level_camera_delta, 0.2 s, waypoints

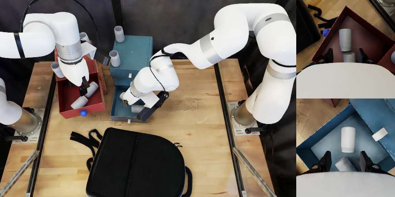R -89 850 409, -30 94 18, 66 7 75, 58. L -289 700 379, -12 95 -28, -77 9 64, 58. Camera 946, -1 90 43, 100 1 0

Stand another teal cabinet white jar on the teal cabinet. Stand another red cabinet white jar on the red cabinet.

R499511503497503500500 L497510494500500504499
